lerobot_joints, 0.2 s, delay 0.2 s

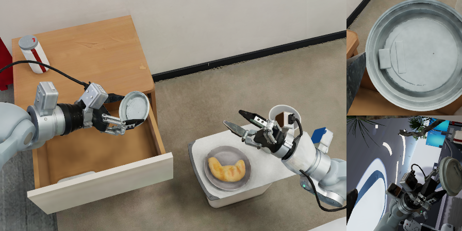R joints -132 -15 45 115 152 13 -69, 425 -185 500, 67 68 31, 36 7 -93, 101. L joints -45 -41 95 -90 -89 4 39, 547 17 464, 18 -86 -47, -96 -26 10, 90. Camera 92 77 1134, 51 -18 -84, -34 -94 0
{"right_j1.pos": -132.1, "right_j2.pos": -14.6, "right_j3.pos": 45.0, "right_j4.pos": 115.0, "right_j5.pos": 152.4, "right_j6.pos": 13.5, "right_j7.pos": -69.3, "right_grip.pos": 99, "left_j1.pos": -45.5, "left_j2.pos": -41.2, "left_j3.pos": 94.9, "left_j4.pos": -89.7, "left_j5.pos": -88.6, "left_j6.pos": 4.2, "left_j7.pos": 38.7, "left_grip.pos": 88}

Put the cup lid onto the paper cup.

{"right_j1.pos": -145.3, "right_j2.pos": -20.7, "right_j3.pos": 58.5, "right_j4.pos": 113.7, "right_j5.pos": 157.3, "right_j6.pos": 14.4, "right_j7.pos": -71.2, "right_grip.pos": 100, "left_j1.pos": -37.8, "left_j2.pos": -40.9, "left_j3.pos": 91.1, "left_j4.pos": -90.7, "left_j5.pos": -92.5, "left_j6.pos": -6.9, "left_j7.pos": 40.1, "left_grip.pos": 50}
